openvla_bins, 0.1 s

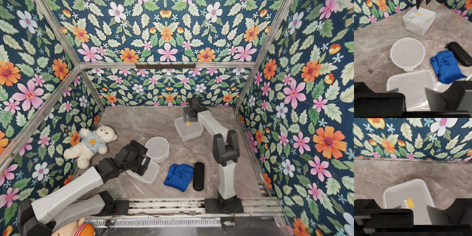R 103 20 995, -6 1 100, 100 -5 6, 74. L -198 261 788, 37 7 93, 82 44 -36, 74. Camera 906, 0 -63 -77

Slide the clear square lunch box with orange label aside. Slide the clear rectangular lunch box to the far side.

128 128 128 128 128 128 255 128 128 128 128 128 128 255
